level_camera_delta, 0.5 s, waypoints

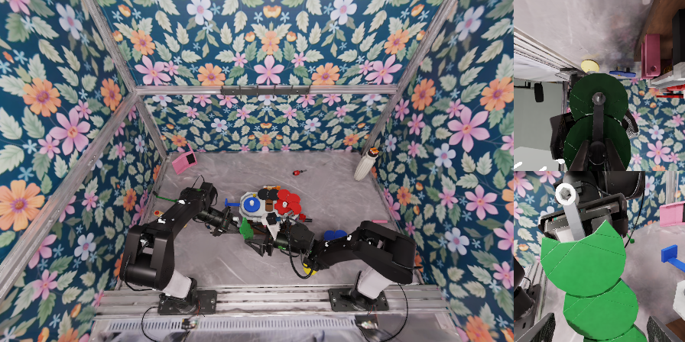R -19 735 309, -95 10 28, 30 31 90, 74. L -57 730 321, 84 50 -21, 24 1 97, 13. Camera 883, 0 77 64, 100 0 0

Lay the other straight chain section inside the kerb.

R491495504500500502501 L500500500500500500487
